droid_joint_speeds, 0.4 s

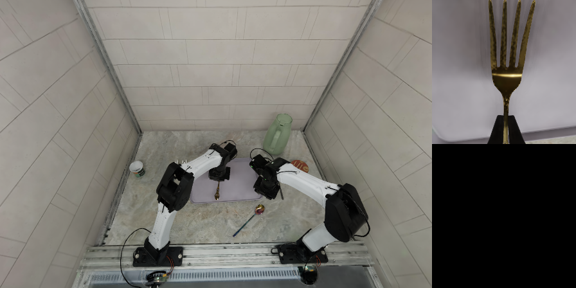R joints 31 90 65 -64 2 67, 234 -167 89, 3 -4 -100, 56 83 -2, 34. L joints -39 122 99 -63 -3 -31, 332 40 63, 7 -1 -100, -16 -99 0, 5. Camera -124 73 891, 65 -2 -76, -2 -100 1

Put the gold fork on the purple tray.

[0.83, 0.00, -0.26, 0.27, 0.02, 1.16, 0.63, 0.08, 0.17, -0.03, 0.28, 0.00, -0.04, 1.00]
